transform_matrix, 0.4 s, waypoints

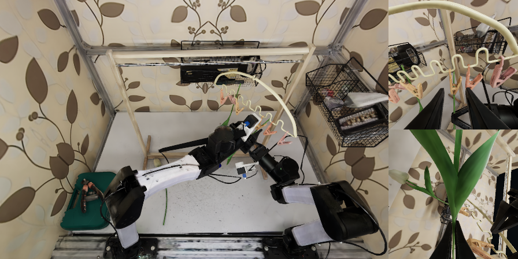R 348 -155 242, 77 61 20, -42 24 87, 5. L 329 -158 351, 63 -78 -3, -77 -62 -17, 41. Camera -125 53 892, 64 1 -77, 0 -100 -1
right matrix: -0.483 -0.422 0.767 0.348 0.756 0.241 0.608 -0.155 -0.441 0.874 0.203 0.242; gripper: 0.005
left matrix: -0.110 -0.768 0.631 0.329 -0.128 -0.618 -0.775 -0.158 0.986 -0.166 -0.030 0.351; gripper: 0.041

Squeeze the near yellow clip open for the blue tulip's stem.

right matrix: -0.473 -0.422 0.773 0.347 0.764 0.241 0.599 -0.156 -0.439 0.874 0.208 0.244; gripper: 0.001
left matrix: -0.112 -0.766 0.633 0.331 -0.132 -0.620 -0.774 -0.160 0.985 -0.170 -0.032 0.351
